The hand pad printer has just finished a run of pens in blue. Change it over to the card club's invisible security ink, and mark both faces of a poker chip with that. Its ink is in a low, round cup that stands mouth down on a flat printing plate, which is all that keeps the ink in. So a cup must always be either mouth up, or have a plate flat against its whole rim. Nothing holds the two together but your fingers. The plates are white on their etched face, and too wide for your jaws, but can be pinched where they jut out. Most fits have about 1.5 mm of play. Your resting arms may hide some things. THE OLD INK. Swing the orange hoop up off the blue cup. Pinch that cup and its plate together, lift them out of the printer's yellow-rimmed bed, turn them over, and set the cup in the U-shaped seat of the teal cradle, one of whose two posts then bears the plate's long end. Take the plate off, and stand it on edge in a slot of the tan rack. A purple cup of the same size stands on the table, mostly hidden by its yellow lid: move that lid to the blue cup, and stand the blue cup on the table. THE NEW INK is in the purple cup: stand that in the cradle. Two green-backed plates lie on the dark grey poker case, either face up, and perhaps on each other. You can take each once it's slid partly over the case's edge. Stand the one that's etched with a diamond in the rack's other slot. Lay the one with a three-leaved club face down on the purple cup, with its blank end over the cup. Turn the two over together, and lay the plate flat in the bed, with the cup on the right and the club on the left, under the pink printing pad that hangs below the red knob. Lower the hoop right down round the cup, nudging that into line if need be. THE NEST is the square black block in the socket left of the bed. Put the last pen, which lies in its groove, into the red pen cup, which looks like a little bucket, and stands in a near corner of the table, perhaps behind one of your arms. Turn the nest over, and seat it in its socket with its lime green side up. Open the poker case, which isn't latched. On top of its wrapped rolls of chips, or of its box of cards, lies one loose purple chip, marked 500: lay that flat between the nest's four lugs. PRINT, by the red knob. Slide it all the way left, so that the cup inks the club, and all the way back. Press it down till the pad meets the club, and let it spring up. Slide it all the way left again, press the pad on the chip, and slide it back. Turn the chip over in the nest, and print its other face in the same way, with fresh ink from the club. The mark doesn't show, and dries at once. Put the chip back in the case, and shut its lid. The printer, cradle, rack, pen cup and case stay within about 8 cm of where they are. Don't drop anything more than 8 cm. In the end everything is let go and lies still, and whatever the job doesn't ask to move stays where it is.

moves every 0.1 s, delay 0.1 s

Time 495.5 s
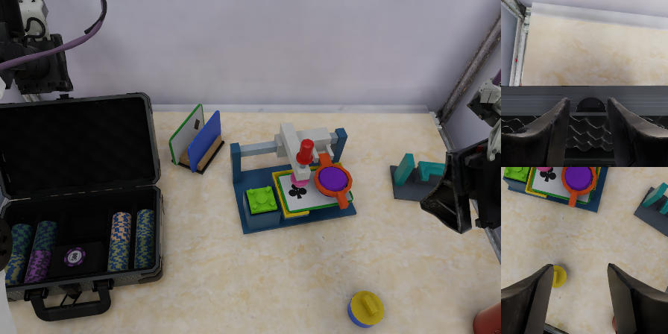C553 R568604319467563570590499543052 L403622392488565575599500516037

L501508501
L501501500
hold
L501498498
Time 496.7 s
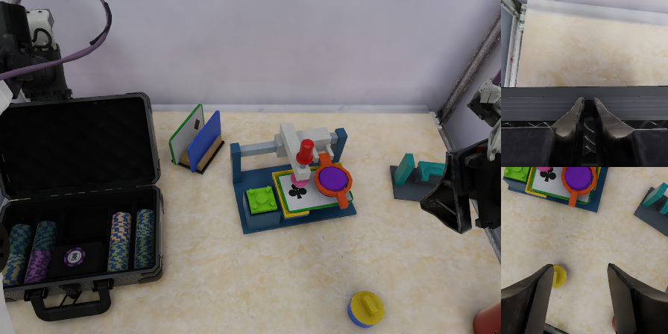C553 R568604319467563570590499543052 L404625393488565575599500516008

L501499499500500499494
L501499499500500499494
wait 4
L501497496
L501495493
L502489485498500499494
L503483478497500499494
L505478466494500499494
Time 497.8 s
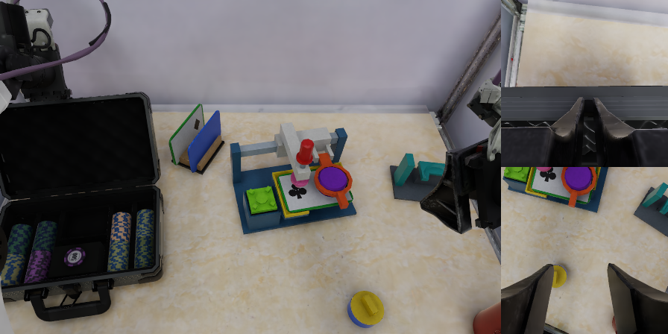C553 R568604319467563570590499543052 L404625392488565575599500516008

L506474457492500499494
L505478463493500499494
L505481460493500499494
L505483459492500499494
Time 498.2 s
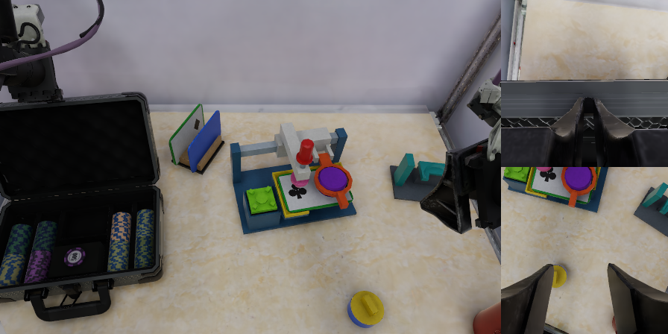C553 R568604319467563570590499543052 L405619382489569572599500516008

L506484457492500499494
L506486451491500499494
L506489448492500499494
L506491447493500499494
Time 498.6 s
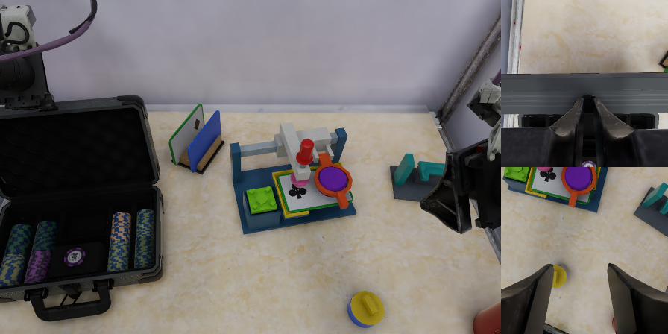C553 R568604319467563570590499543052 L407614371490573568599499516008

L507495446494500499494
L507499448494500500494
L507501450495500500494
L506506451496500500494
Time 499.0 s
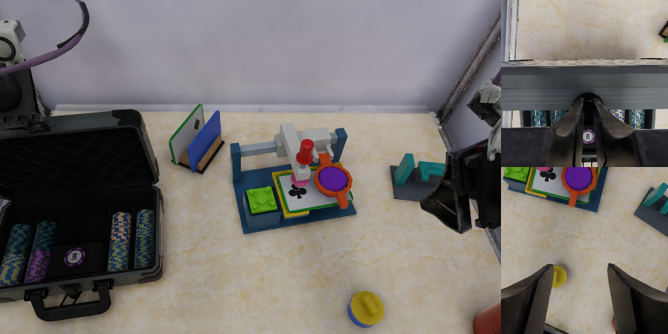C553 R568604319467563570590499543052 L410613356491576564599499516008

L505509452496500500493
L505511453497500500494
L505514457
L505517459498500501493
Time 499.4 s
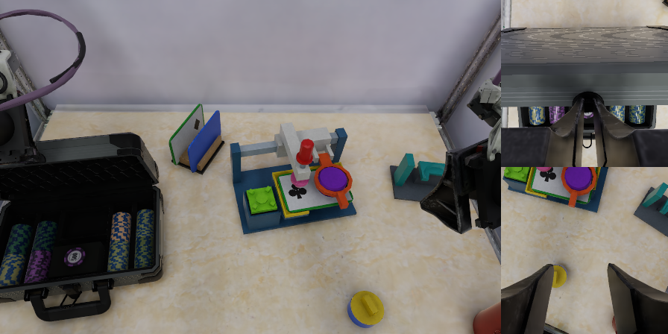C553 R568604319467563570590499543052 L412616340492578562599498516008

L505519460
L504523461
L504525463500500501494
L504528463
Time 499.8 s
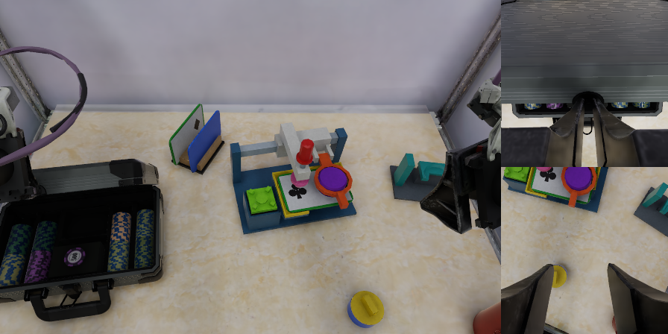C553 R568604319467563570590499543052 L414622328492578562599498516008

L503520474
L503523476500499501493
L503527476501499501494
L504537470502499501494
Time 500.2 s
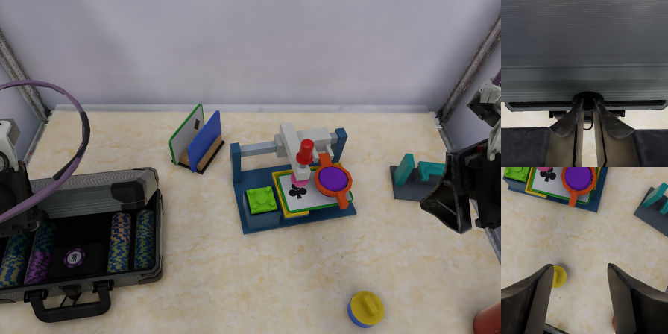C553 R568604319467563570590499543052 L415628320491575566599498516008

L504543469503499501494
L504545472505499501494
L503541477504499501494
L503542481504499501494
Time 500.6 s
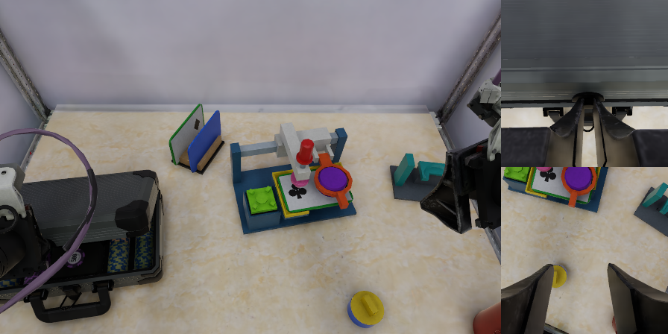C553 R568604319467563570590499543052 L417639311489566574599499516008

L503543483504499501494
L502537487
L502537490499499500494
L501532493497499500494
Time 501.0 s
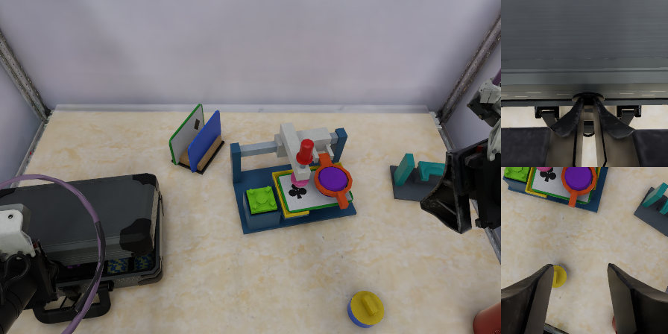C553 R568604319467563570590499543052 L417648307488557581599499516008

L501531494496499500494
L501529496496499500494
L501524498496500500494
L501524499496500500494
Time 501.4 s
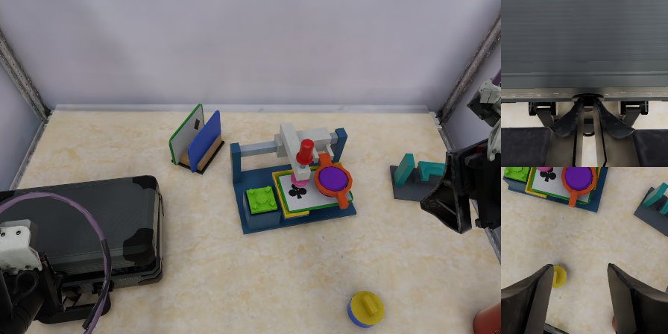C553 R568604319467563570590499543052 L418654305487556582599499516008

L501522499496500499494
L500518500496500500494
L500516501496500500494
L500515501496500500494
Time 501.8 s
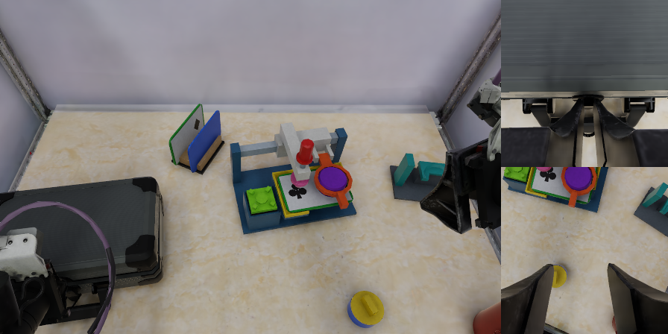C553 R568604319467563570590499543052 L418659304487557581599499516008

L500514501497500500494
L500514502497500500494
L500511502497500500494
L500509502497500500494
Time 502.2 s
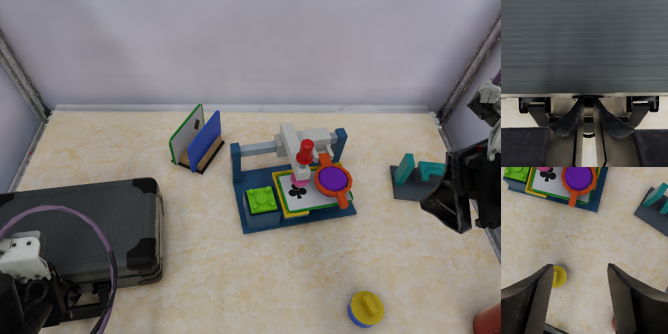C553 R568604319467563570590499543052 L418661304488557581599499516008

L500507502497500500494
L500506502
L500506502497500500528
L500506502497499500528
L500505502498500500524
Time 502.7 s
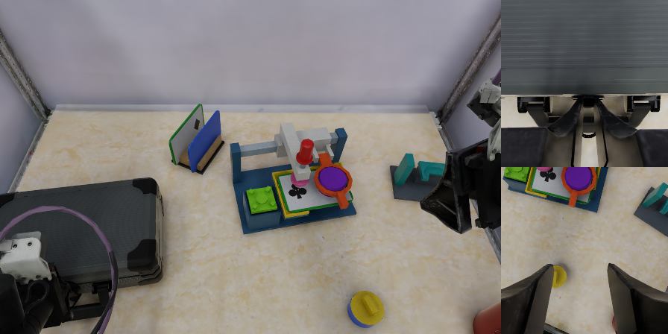C553 R568604319467563570590499543052 L418662304488558580599499516021

L500503502
L499500502
L499499501
hold
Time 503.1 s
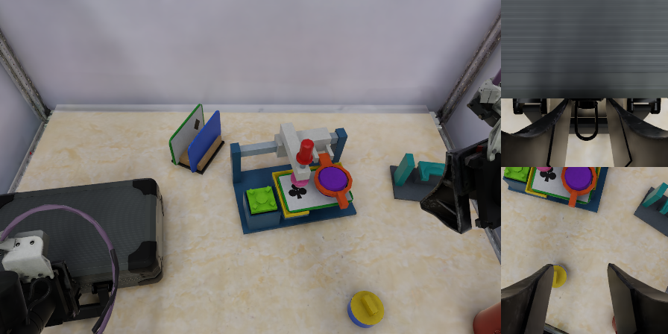C553 R568604319467563570590499543052 L418663304488559580599498517034

hold
hold
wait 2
L500498497
L500496495
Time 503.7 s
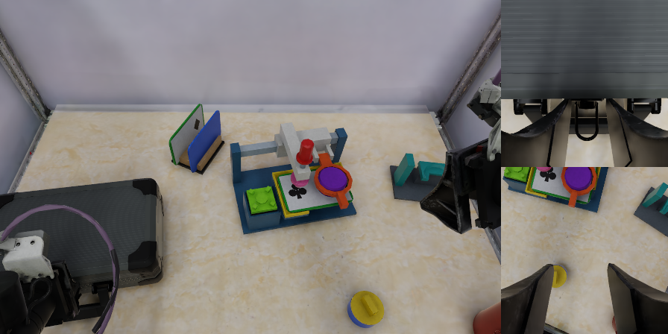C553 R568604319467563570590499543052 L418663304488559580599499516034

L501485487
L502477481
L503462475
L504448473497500499500
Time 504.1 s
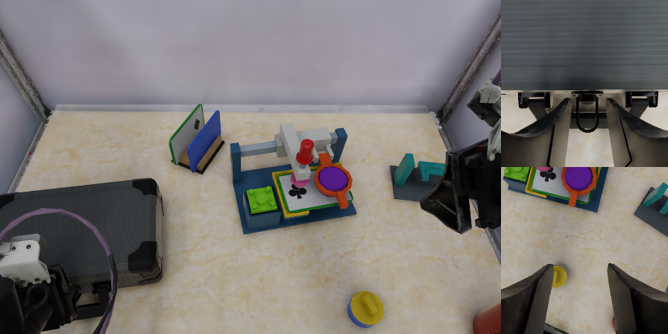C553 R568604319467563570590499543052 L418659302487557581599499516034

L503454475496499499500
L502467476494499499500
L501488480493498498500
L500498483493498498500
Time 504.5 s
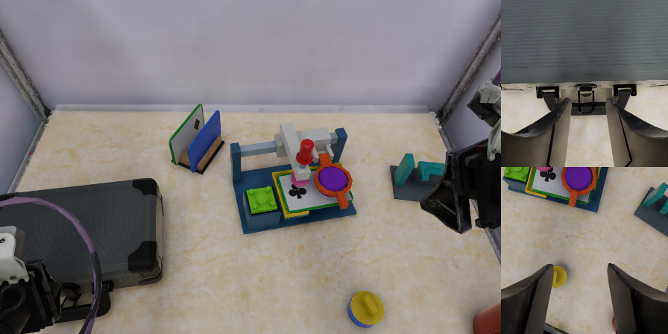C553 R568604319467563570590499543052 L419645298488555582599500514034

L500499489496498498500
L501497492498498498500
L501494494
L501493495
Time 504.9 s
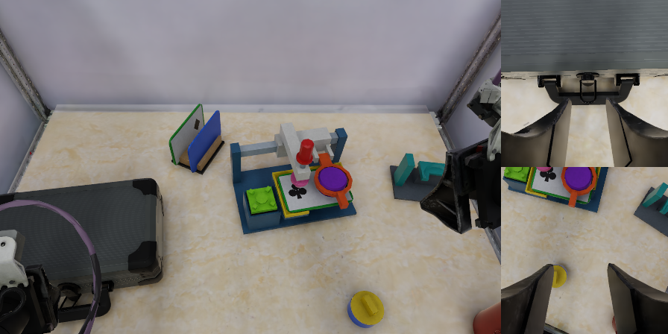C553 R568604319467563570590499543052 L419646295487559580599501515034

L500493496
L500494498
L500498499
hold
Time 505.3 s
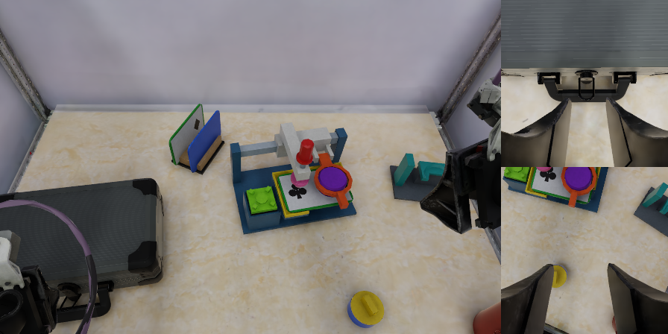C553 R568604319467563570590499543052 L420644294487559580599499516034

hold
hold
hold
hold
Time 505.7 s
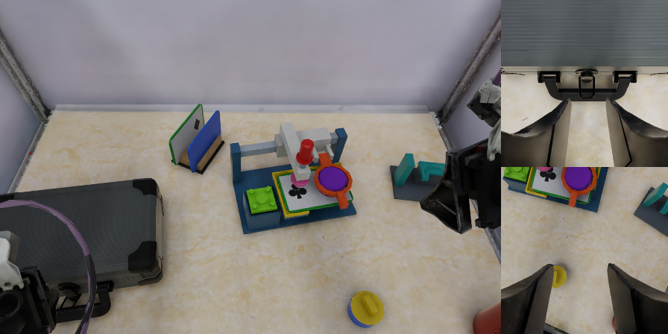C553 R568604319467563570590499543052 L420644294487559579599499517034

hold
hold
hold
hold
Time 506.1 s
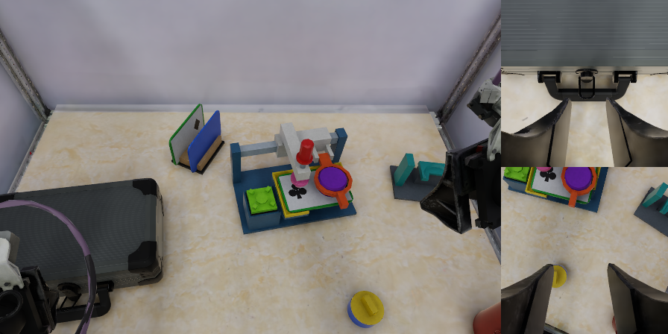C553 R568604319467563570590499543052 L420644294487559579599499517034

hold
hold
hold
hold
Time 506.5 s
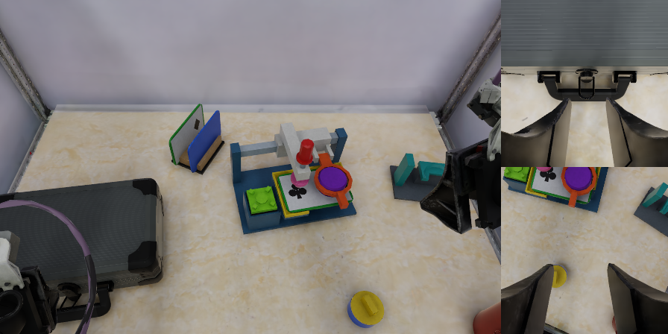C553 R568604319467563570590499543052 L420644294487559579599499517034

hold
hold
hold
hold
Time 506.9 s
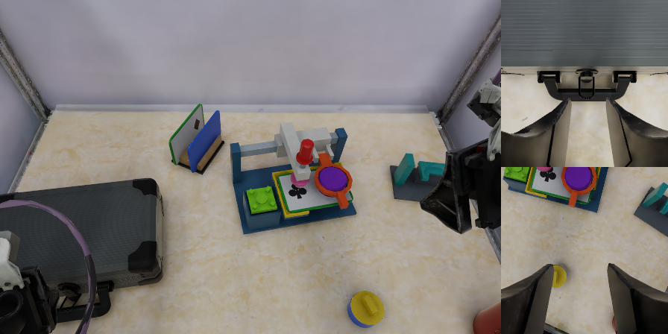C553 R568604319467563570590499543052 L420644294487559579599499517034

done
